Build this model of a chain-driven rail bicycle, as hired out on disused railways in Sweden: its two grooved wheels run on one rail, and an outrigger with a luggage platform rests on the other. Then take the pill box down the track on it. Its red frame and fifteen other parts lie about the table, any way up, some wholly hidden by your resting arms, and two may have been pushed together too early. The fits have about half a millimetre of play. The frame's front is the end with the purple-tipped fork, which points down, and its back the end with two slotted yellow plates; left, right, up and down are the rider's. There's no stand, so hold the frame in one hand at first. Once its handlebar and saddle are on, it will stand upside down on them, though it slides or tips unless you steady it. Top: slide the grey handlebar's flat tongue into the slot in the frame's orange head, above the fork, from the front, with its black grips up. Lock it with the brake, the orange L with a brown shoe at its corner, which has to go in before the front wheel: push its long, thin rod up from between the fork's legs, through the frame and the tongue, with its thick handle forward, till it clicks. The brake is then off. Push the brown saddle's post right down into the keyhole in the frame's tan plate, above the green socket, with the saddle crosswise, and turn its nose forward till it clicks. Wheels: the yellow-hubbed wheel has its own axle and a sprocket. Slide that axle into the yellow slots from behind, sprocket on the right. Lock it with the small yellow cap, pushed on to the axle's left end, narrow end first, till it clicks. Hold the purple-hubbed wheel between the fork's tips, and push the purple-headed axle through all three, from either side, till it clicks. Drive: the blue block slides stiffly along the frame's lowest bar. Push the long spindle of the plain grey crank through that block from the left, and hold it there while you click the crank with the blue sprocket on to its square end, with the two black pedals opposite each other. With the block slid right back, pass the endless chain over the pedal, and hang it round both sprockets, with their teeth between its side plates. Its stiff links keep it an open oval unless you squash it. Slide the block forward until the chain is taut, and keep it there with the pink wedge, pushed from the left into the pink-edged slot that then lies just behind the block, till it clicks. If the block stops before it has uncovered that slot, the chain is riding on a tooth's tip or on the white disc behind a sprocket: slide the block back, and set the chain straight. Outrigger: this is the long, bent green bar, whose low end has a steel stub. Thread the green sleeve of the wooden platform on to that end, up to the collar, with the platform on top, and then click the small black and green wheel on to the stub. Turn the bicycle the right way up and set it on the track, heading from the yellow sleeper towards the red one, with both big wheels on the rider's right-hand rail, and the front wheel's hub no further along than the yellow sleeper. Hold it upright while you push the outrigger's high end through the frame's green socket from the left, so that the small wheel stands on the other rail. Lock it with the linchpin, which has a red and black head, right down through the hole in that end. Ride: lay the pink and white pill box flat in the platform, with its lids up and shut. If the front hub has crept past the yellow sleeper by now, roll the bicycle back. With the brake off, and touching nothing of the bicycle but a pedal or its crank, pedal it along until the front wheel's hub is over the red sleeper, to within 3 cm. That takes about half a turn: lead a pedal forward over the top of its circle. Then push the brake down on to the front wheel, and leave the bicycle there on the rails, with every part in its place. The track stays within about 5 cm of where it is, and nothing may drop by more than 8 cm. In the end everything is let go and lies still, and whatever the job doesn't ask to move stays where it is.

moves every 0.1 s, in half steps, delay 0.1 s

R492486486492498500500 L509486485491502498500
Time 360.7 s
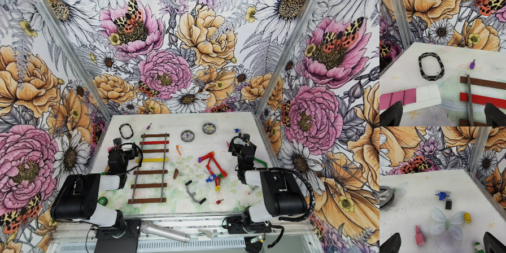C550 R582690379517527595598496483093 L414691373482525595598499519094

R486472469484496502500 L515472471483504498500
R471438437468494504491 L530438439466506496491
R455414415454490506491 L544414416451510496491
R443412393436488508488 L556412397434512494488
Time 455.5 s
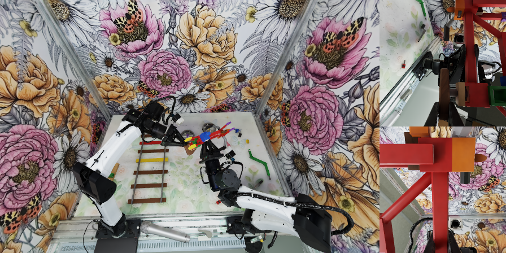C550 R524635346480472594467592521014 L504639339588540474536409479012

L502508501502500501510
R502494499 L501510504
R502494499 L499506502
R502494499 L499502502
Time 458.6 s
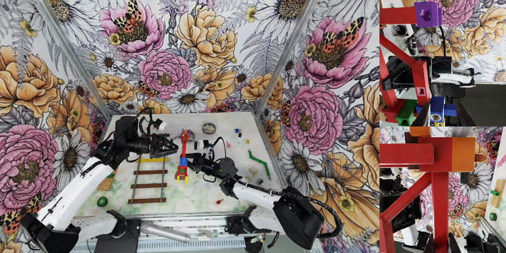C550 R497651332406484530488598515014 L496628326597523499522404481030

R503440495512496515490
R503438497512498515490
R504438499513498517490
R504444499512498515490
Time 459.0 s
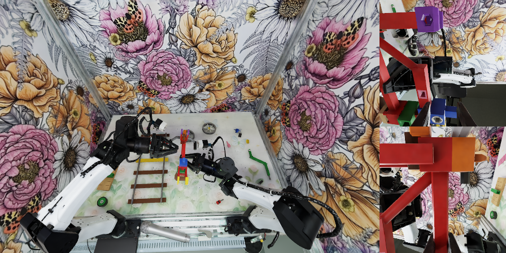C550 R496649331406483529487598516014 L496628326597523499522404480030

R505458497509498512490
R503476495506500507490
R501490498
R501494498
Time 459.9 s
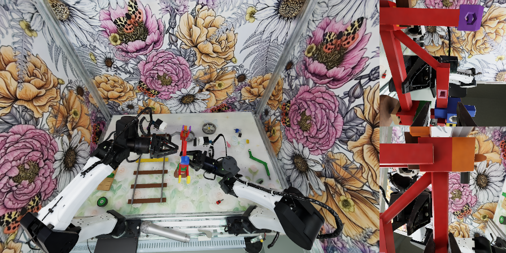C550 R497643331407476527481596520014 L496628326597523499522404481030

R501502504
R501504504
R501504504
R499504502
R499504502
R499504502
R501504502
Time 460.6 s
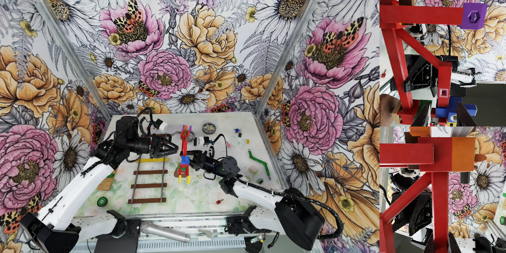C550 R497643331407476527481596521014 L496628326597523499522404481030

R501504502
R500504500
hold
hold
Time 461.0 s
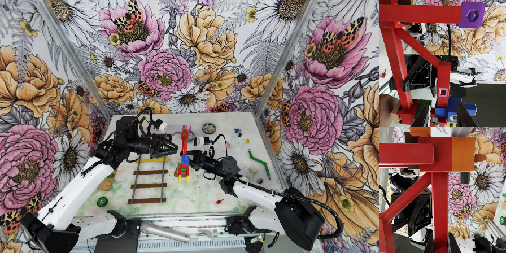C550 R497643331407476528481596520014 L496628326597523499522404481030

hold
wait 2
L512502499501500496500
L525506500504500493500
L533510500504500493500
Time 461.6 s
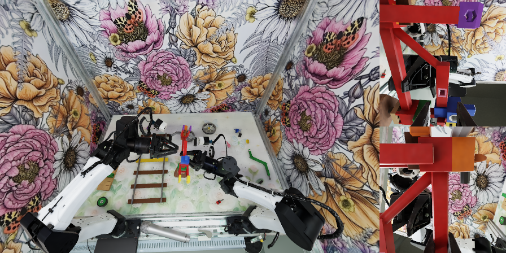C550 R497643331407476528481596520014 L497628326598522498521404481030

L533510502505498495500
L529504509505496495500
L524504512503494495500
L522510515501492498500
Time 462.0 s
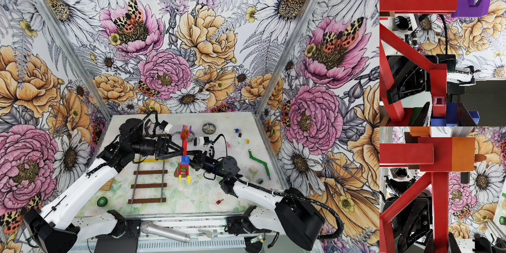C550 R497643331407476528481596520014 L501628324598519496518404478030

L520512513502492499500
L521510511502494499500
L520512511500494500500
L514512513500494500500
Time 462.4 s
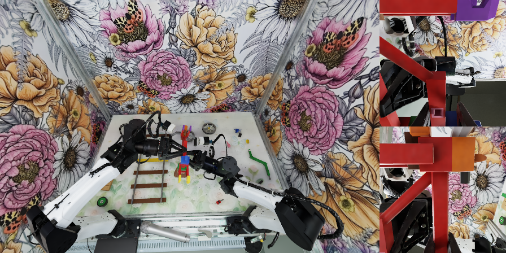C550 R497643331407476528482596520014 L504629324598518496517404478030

L509510512500492500500
L505508511500492500495
L504508509500494500495
L502508508
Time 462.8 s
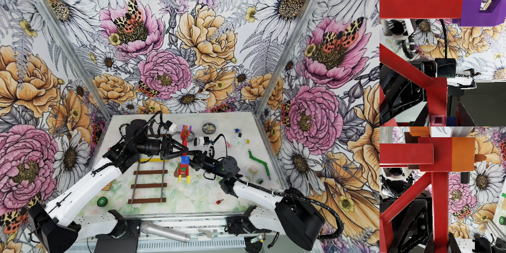C550 R497643331407476528481596520014 L505629325598518497517404478028

L502508508
L502508506
L501504504
L501500502502498499474
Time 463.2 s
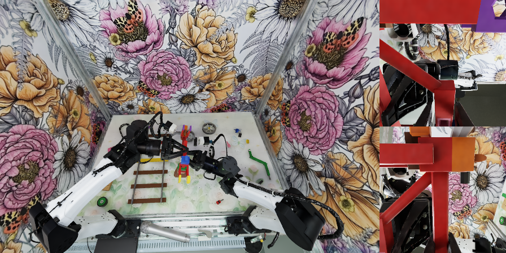C550 R497643331407476528481596520014 L506630326598518498518404479026

L500498500502500499474
L499498498500500500485
L499498498502500499485
L499500498502500499485
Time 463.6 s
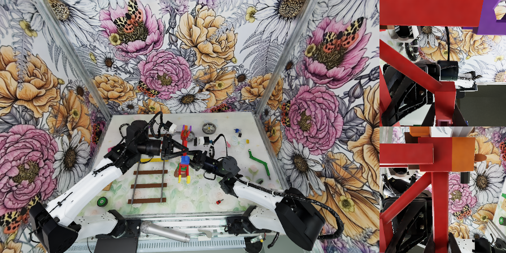C550 R497643331407476528482596521014 L506630326598518499518404479016

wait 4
R502508499498498501532
R504514501498498501532
R502514499498498501525
R498526501495498495500 L499486498
R494522502494498493500 L499484498
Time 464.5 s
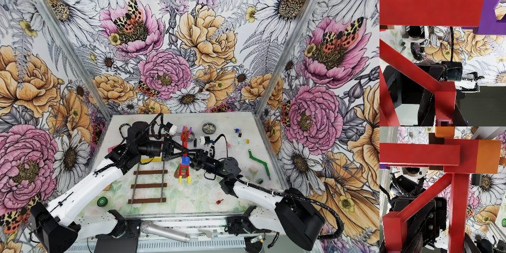C550 R498641331408473527479595523044 L506632326598520499519404480016

R492516502494498493500 L499484498
R493516504494498493500 L499484498
R493516504494498493500 L499484498
R493516504494498493500 L499486498
R493516504494498493500 L499486498
R502520501494498493500 L499488498
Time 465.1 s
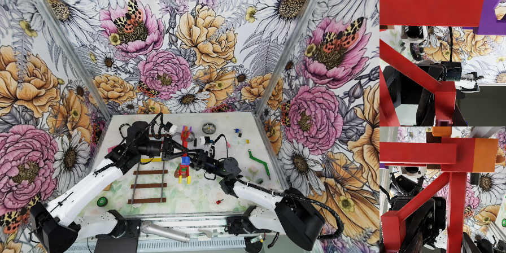C550 R498641331408473527479595523044 L506632326598519499519404480016

R512522499494498493500 L499492498
R535526491495498495500 L499496498
R553534482495498495500
R568542482494500493500
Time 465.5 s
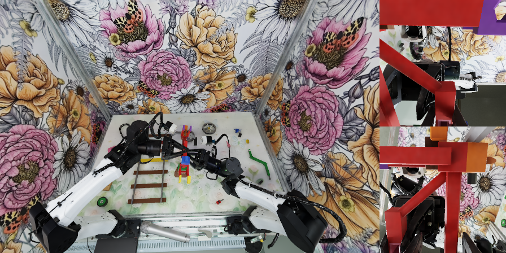C550 R501641331408473528480595524044 L506631326598519499518404479016

R570540484497502490500
R581536502506518484500 L495508520498496499490
R587542517515532478500 L488514540495492497490
R583548549516546467495 L478532582488486495490
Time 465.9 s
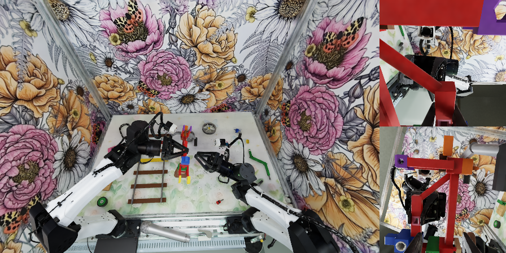C550 R516642330410472534483593531044 L506630326598518499517404479016

R573554574514552457495 L472552621481480492490
R545556616503550448494 L468572647475476490490
R526544646496548443500 L465580650470474489490
R513534668492542438500 L464576646472474487490
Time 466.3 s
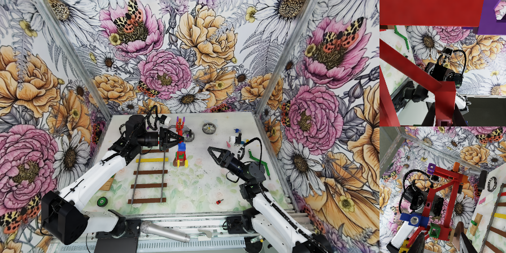C550 R527643340418481554507590544038 L500636345598515509516402487016

R511554679487542433500 L463566644476476486490
R519578677481538428495 L462560642476476486490
R525584667483534426495 L462556646478474485490
R535602660482528422495 L462544648479474485490
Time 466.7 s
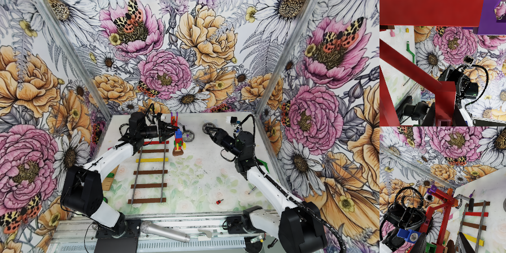C550 R527645369428505569541584536034 L494649368597512521512401504016

R539616651479524419500 L460538649481472484490
R546634639475516418495 L458538649481470484490
R550642628472510414500 L458544647479468485490
R558656611469504413500 L462540624480472487490
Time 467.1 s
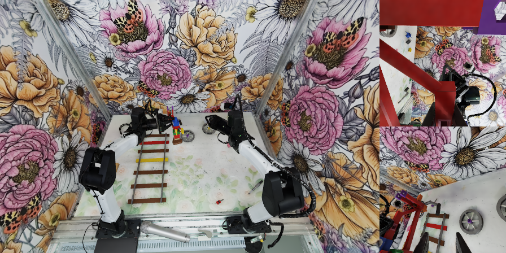C550 R531656395444533576572565525029 L488656391594509532504401514016

R564664597465498412500 L470534599482476488490
R570676577461490413500 L480520559487482491490
R576682561457486414500 L488510532492488494490
R576680536455480421500 L492506519495490497490
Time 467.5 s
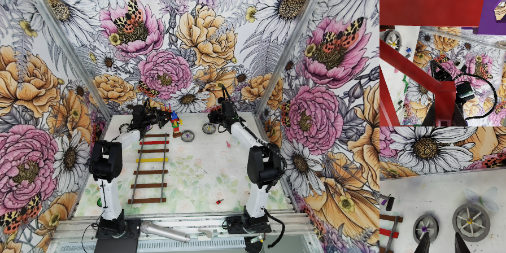C550 R539676415463560571592534519028 L484661404592507539499402521016

R573674518452478426500 L492506517495492497490
R560642499458480443500 L492506517496492499490
R548612485464482456500 L491508515496492499490
R533574475472488472500 L493510514496492499490
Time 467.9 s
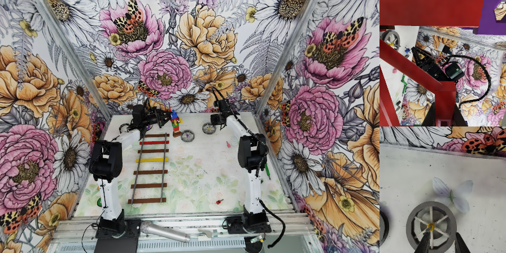C550 R548696423481580557597507524028 L484660405592507540498402522016

R523548476479492483500 L494512510496494499490
R515536478483496490500 L496512507
R511536480486498493500 L497508503
R510534483486500495500 L498504501
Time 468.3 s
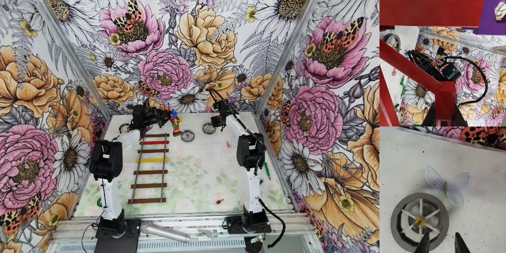C550 R550699422485584553596500528028 L484662406590507542497403523016

R510534483487500497500
R509534485487502497500
R508528490491502498500
R502516493
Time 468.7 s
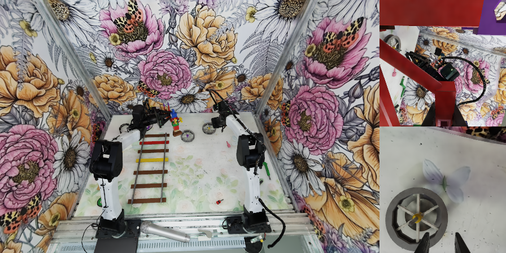C550 R551703420486586549596500528028 L483662407590507543496403523016

hold
hold
hold
hold
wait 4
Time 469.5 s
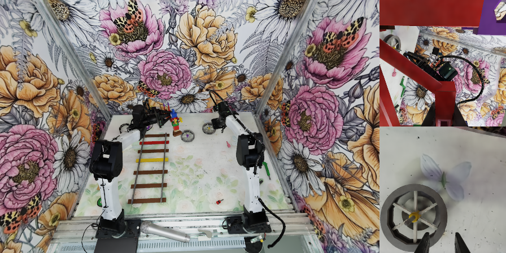C550 R551704420487587548596500528028 L483662407590507543496403523016

hold
R499494502
R499492504
R499492504
R499492502
R499492502
R501494502
R501494502
R501494502
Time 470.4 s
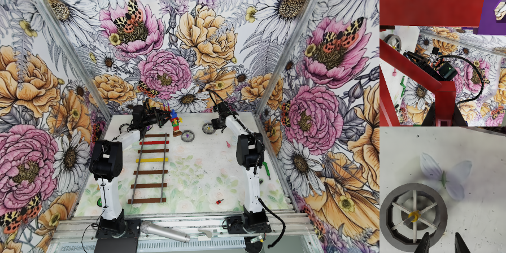C550 R551704419487587548596500527028 L483662406590507542497403524016

R500494500
R500494500
R500494500
R500496500
R500492500
R502490499
R502488499
R502486499
R502484499
R502486499
R502486499
R502486499
R502486499
R502486499
R502486501
R502488501
R502492501
R502498501
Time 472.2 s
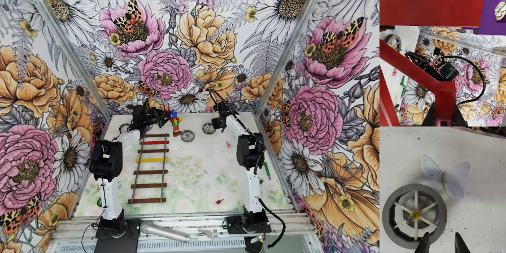C550 R551703419487587548596500527028 L483662406590507542497403523016

hold
hold
R498504501
R498506499
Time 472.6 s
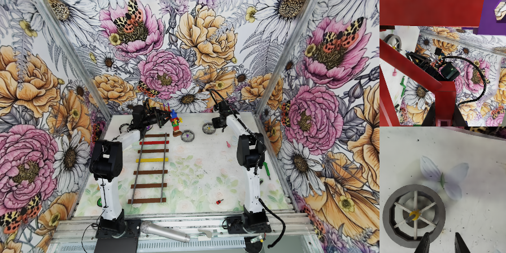C550 R552702420487586548596500527028 L483662406590507542497403523016

R498506501
R498506501
R500506500
R500506500
R500506500
R500506500
R500504500
R500504500
R500504500
R500504500
R500504500
R499514502
R498522507
R495536514501500502500
R495546520
R495556520499498502500
R494560518
R494550518
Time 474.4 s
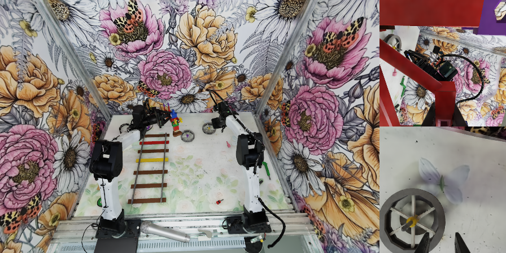C550 R552705421487586549596499527028 L483662406590507542497403523016

R492536519
R492530519
R493526514
R493532512
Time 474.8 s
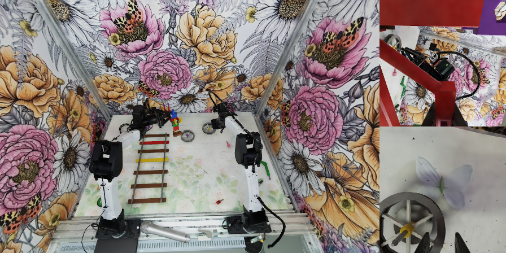C550 R551708423487586549596499527028 L483662406590507542497403523016

R493536512
R493536512
R494532508
R493526506
